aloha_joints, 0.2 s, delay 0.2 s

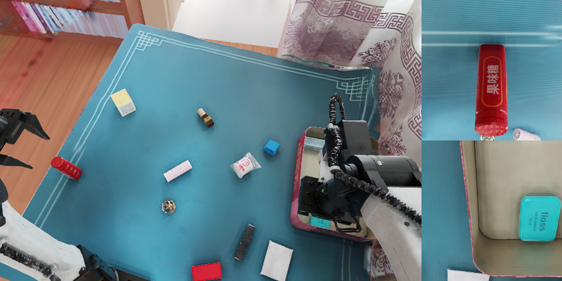R joints 16 90 69 -65 0 12, 274 -149 114, 6 1 -100, 9 -100 -1, 49. L joints 55 113 97 -92 13 -34, 203 456 132, 1 -37 -93, 100 2 1, 67. Camera 94 18 699, 40 13 -91, 30 -95 0
[0.961, 1.969, 1.686, -1.600, 0.228, -0.592, 0.72, 0.287, 1.578, 1.202, -1.138, 0.006, 0.204, 0.52]

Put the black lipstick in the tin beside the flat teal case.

[0.961, 1.969, 1.686, -1.600, 0.228, -0.592, 0.72, 0.520, 1.502, 1.148, -1.207, 0.002, 0.586, 0.51]
